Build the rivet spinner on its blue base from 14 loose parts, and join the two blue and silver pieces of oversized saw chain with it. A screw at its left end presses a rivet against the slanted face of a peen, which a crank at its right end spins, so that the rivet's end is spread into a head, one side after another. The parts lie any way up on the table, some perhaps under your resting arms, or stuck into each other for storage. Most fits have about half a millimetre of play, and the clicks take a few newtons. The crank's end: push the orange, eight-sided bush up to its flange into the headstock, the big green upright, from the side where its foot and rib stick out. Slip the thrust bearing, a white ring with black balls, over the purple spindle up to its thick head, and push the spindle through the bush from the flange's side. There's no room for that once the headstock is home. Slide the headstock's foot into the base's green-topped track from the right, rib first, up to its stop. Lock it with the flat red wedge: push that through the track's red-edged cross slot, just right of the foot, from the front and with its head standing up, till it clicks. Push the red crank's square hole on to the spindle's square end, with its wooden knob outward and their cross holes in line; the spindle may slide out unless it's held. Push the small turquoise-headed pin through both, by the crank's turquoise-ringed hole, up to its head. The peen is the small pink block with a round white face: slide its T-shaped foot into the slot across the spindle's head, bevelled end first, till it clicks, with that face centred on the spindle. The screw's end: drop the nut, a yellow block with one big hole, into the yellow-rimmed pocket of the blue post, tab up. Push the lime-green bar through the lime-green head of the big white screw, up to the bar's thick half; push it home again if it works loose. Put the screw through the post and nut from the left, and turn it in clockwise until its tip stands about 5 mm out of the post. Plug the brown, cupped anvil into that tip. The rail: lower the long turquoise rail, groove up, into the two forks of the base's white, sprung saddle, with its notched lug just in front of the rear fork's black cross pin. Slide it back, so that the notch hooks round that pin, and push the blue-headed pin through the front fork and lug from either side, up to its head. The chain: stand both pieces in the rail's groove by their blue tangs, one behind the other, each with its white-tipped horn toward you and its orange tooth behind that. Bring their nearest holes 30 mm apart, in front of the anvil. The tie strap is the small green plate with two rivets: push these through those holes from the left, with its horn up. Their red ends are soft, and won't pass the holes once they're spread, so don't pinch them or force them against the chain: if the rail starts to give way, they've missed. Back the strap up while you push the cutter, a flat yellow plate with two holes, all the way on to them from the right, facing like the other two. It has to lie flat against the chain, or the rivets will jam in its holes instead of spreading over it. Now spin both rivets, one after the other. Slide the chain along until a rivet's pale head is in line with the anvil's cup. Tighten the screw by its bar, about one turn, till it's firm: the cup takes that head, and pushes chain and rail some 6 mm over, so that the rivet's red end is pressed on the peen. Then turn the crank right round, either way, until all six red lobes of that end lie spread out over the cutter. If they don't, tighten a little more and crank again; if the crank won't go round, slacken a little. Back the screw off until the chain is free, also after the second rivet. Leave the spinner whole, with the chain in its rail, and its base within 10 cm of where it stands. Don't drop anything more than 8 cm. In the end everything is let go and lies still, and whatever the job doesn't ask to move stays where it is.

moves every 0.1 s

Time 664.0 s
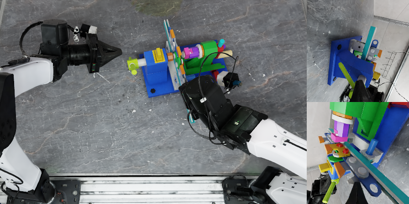C571 R515676322473565571537575446000 L470682352590535525526409531000

R497499512
R497498511
R497498510
R497498510
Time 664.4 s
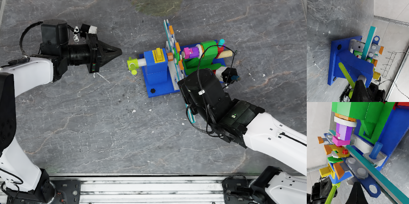C571 R514676325473565571537575445000 L470682352590535525526409531000

R497499510
R497498508
R498498505
R498498503
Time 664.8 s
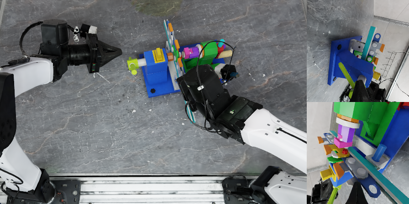C571 R514676327473565571538575445000 L470682352590535525526409531000

R498498502
R499498502
R499498502
hold
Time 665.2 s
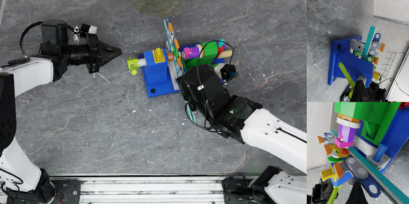C571 R514676328473565571537575446000 L470682352590535525526409531000

hold
hold
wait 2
R499500503
R499500505
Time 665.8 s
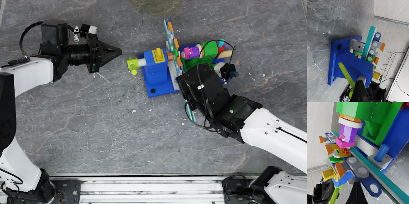C571 R513675328472564571537576446000 L470682352590535525526409531000

R499501504
R500501502
R500502499
R501503498
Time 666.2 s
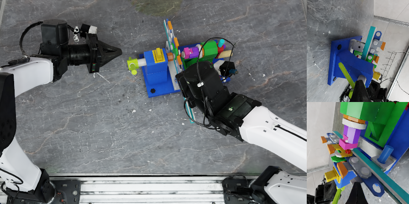C571 R513675330472563572536576447000 L470682352590535525526409531000

R501504498
R501504498
R501504498
R501504498
R501504498
R501504498
R501504498
R501503498
R501503498
R501503498
R501503498
R501503498
R501503498
R501503499
R501502499
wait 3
R502496495 L502489490
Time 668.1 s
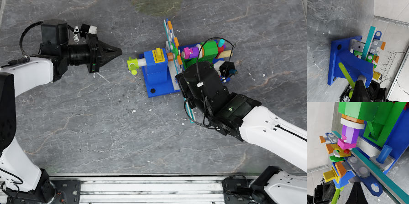C571 R513675329472564571537576446000 L470682352590535525526409531000

R504491490 L505478480
R505487487 L506470474
R508480488501501502540 L506462469
R509476488501501503540 L504462468
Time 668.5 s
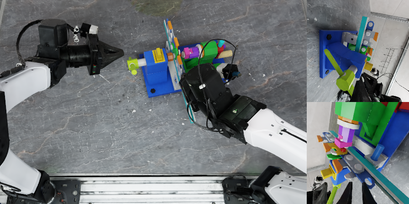C571 R515674326473567569539573444028 L473672345591533525526408528000

R511477490500502503526 L503470468
R518482502496502505500 L501484476496499501500
R525485515492503507500 L499496486495499502500
R531487525489503508500 L497505492495499502500
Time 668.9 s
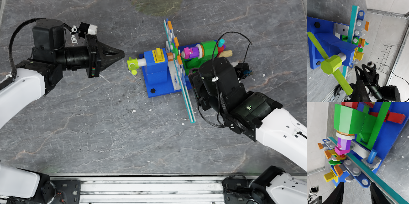C571 R523671327475571566534570438042 L474665340591533525526408528000

R529489525487500508500 L497506493496499502500
R525494523485497508500 L498503494
R524496521484495508500 L498502495
R515496513488495507500 L498501495
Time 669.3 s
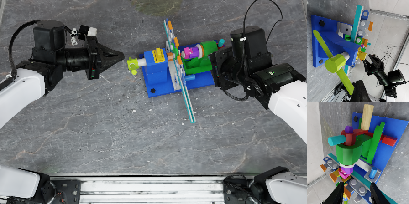C571 R535671337473579556526562426042 L473666339590535525527409531000

R515495513489495507500 L499500496
R518494515488495507500 L499498497
R517493517489496507500 L500498499
R523494519488497506500
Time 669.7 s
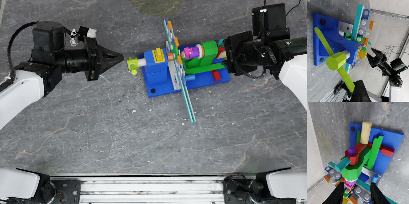C571 R544671344468583545523553418042 L473666339590535525527409531000

R523495516487497507500
R516495512490497506500
R518497511489498506500
R519499510487498506500
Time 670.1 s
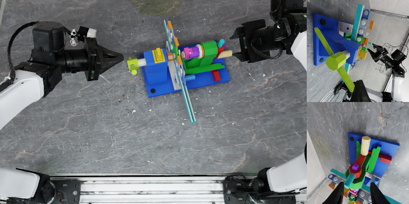C571 R551671350464587535520543412042 L473666339590535525527409531000

R520509514488498506500
R519520511490498505500
R512523502492498504500
R503519500496498503500
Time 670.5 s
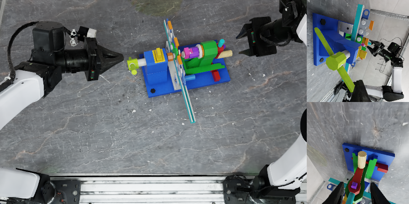C571 R558678354461589524518533408042 L473666338590535525527409531000

R499513502500498503500
R498512503502499502500
R497515502
R497514502
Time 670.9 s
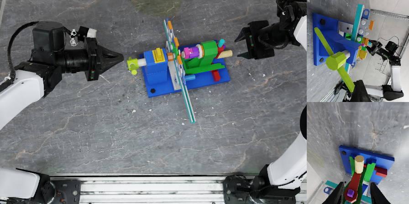C571 R558682354460588524519533408042 L473666338590535525527409531000

R498512503
R499510504
R499510503
R498511503
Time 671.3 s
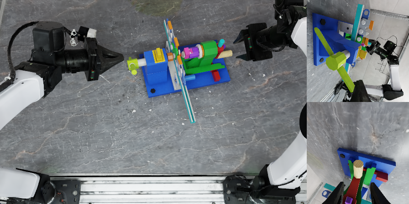C571 R558685354460588524519534408042 L473666338590535525527409531000

R498510502
R498507502
R498504501
R498502501
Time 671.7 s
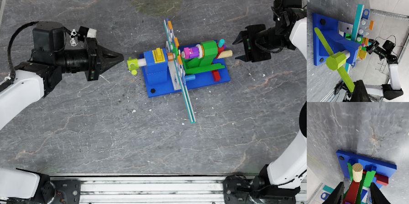C571 R558687355460588524519534408042 L473666338590535525527409531000

R498502500
R498502500
R498501500
hold
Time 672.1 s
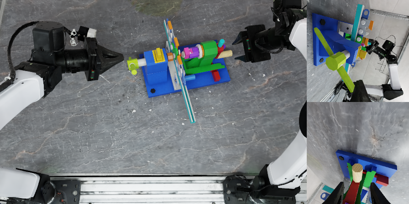C571 R558687355459588525519534408042 L473666339590535525527409531000

hold
hold
hold
hold
L510505503
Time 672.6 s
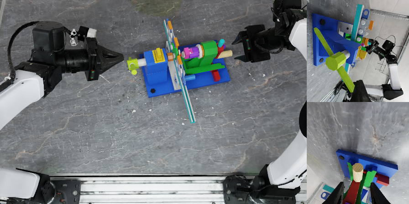C571 R558687355459588525519535408042 L473666339590535525527409530000

L521508507
L527513501
L526516496497498499500
L517520486498496499500
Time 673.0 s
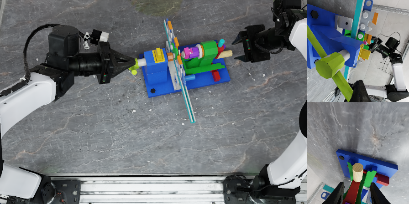C571 R558687355459588525519535408042 L482670336591535522528409529000

L512523480498496499500
L506518485499496499500
L504518492501496499500
L504521498503497498500
